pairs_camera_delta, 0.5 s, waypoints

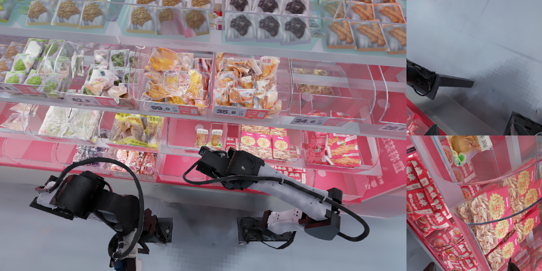R 104 84 726, 15 -19 97, 41 -88 -24, 51. L -132 292 539, 53 74 40, -84 53 13, 51. Camera 1025, 2 -53 -85

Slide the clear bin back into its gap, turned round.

R: position x=-5 y=+26 z=+14 rotation rx=-6.8 ry=+1.6 rz=-1.4 grip=+1 | L: position x=+0 y=+0 z=+0 rotation rx=+0.1 ry=+0.2 rz=+0.4 grip=+1
